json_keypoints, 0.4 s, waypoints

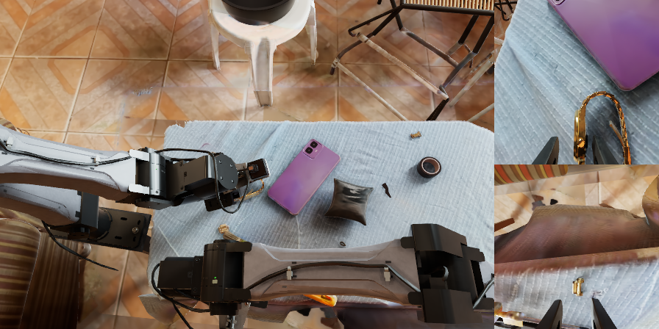R -68 68 29, 0 -1 -100, 2 100 -1, 27. L 137 114 30, 43 -42 -80, -88 -39 -27, 31. Camera -86 5 718, 35 13 -93, 16 -98 -8
{"right": {"points": [-68.0, 69.8, 148.7, -68.8, 44.6, 29.0, -68.1, 91.6, 28.4]}, "left": {"points": [85.0, 164.3, 126.2, 114.3, 104.1, 23.5, 159.3, 124.2, 37.2]}}

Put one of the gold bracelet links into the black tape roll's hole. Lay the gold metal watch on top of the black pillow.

{"right": {"points": [-70.7, 72.6, 133.4, -70.9, 47.3, 13.9, -69.3, 93.1, 13.0]}, "left": {"points": [90.0, 158.4, 120.5, 118.3, 95.7, 19.0, 163.3, 115.5, 32.1]}}
